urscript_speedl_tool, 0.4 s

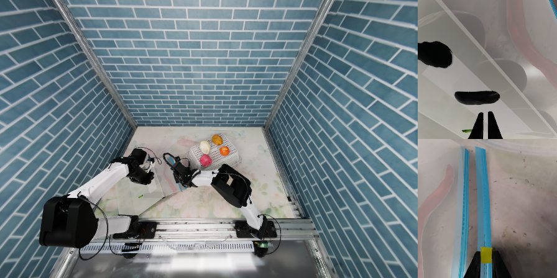R -190 785 363, -46 74 50, 84 17 52, 15. L -345 732 282, 6 100 6, 99 -5 -16, 6. Camera 801, 0 77 64, 100 -1 0

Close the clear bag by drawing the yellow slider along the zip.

speedl(in_tool([0.074, 0.001, 0.063, 0.00, 0.00, 0.00]), a=5) # right
rq_move(231) # right
speedl(in_tool([0.000, 0.000, 0.000, 0.00, 0.00, 0.00]), a=5) # left
rq_move(239) # left
